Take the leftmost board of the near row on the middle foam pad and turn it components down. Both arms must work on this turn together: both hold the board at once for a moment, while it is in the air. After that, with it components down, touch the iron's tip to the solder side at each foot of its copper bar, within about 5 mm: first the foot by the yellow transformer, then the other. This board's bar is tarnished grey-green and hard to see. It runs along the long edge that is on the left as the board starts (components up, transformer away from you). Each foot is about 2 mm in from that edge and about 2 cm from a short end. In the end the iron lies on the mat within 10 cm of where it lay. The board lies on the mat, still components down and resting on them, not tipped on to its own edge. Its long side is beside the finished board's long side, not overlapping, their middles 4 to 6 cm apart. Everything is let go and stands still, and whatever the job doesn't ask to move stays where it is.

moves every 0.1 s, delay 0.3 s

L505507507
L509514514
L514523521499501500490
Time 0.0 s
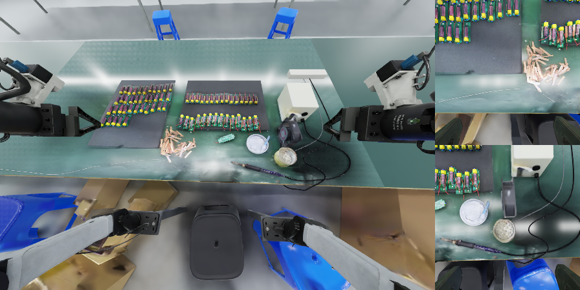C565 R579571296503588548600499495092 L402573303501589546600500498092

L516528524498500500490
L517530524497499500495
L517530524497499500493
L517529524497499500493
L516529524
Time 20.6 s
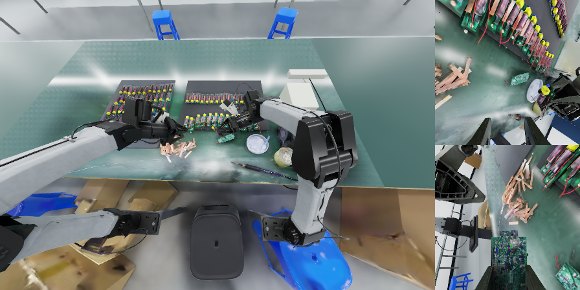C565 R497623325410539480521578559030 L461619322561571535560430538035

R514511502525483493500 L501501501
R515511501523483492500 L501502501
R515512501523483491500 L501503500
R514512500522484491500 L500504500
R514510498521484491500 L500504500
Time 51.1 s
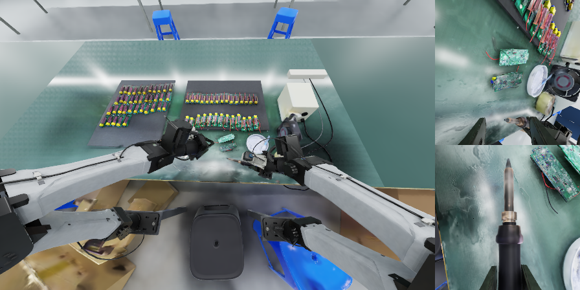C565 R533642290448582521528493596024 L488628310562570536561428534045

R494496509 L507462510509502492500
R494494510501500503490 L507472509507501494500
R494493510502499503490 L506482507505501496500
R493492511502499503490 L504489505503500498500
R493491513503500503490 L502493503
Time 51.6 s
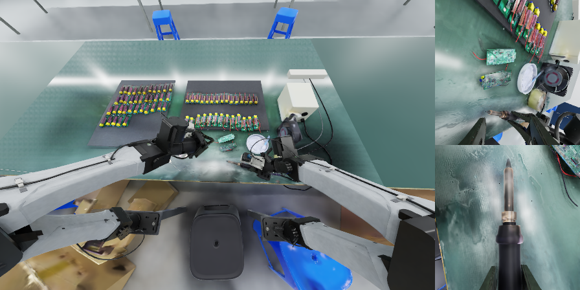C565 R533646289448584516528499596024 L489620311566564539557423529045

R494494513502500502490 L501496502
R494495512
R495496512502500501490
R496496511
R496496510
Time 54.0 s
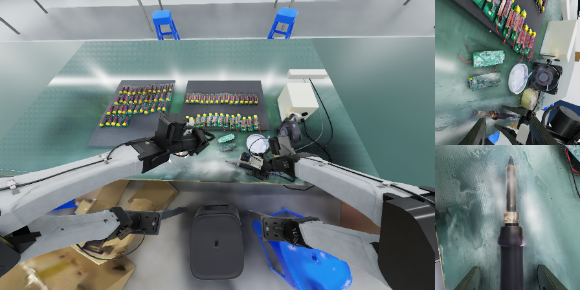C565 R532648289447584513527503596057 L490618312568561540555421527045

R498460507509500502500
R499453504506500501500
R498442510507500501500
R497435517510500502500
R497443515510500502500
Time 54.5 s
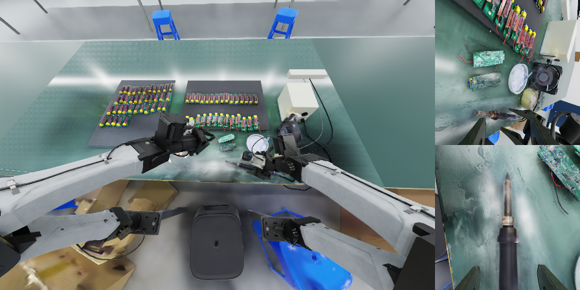C565 R532640288446583516527499596057 L490618312568561541555421527045

R497453512509500502500
R498467509507500501500
R498475509507500501500
R498480508506500501500
R498482507506500501500
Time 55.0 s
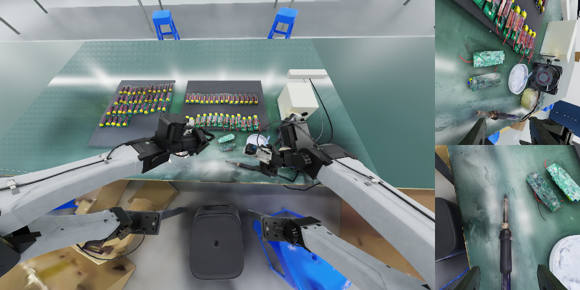C565 R532624291446582519527496596057 L490618312568561541555421527045

R498482507506500501500
R498482507506500501500
R498485506505500501500
R499491503503500501500
R500497501
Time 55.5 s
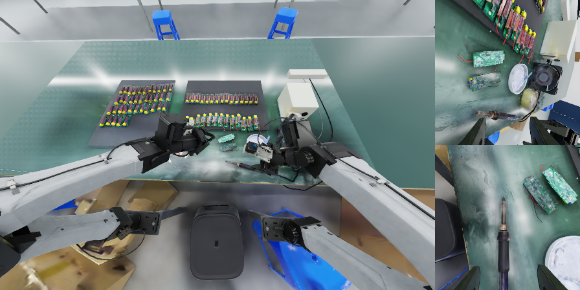C565 R532622292446581521527494596057 L490618312568561541555421527045

hold
hold
hold
hold
hold
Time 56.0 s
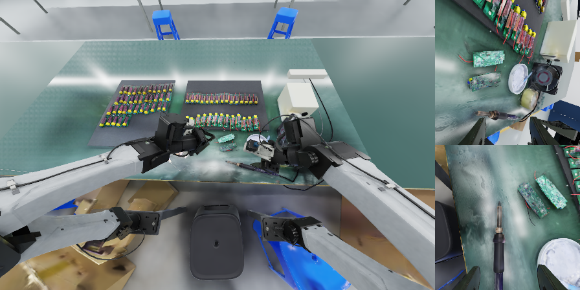C565 R531620292445580523527491596057 L490618312568561541555421527045

hold
hold
hold
hold
hold
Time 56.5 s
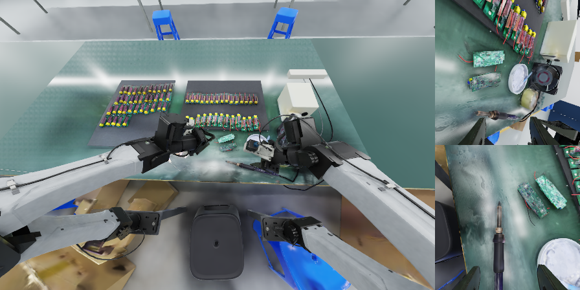C565 R531620292445580523527491596057 L490618312568561541555421527045

hold
hold
hold
hold
hold
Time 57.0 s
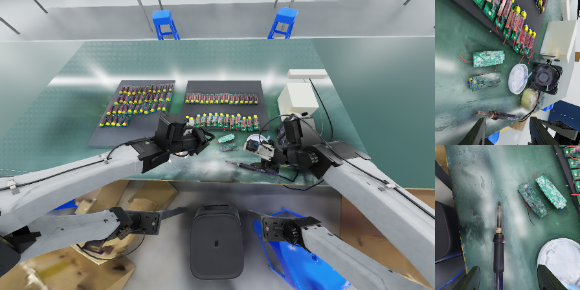C565 R531620293445580523527491596057 L490618312568561541555421527045

done
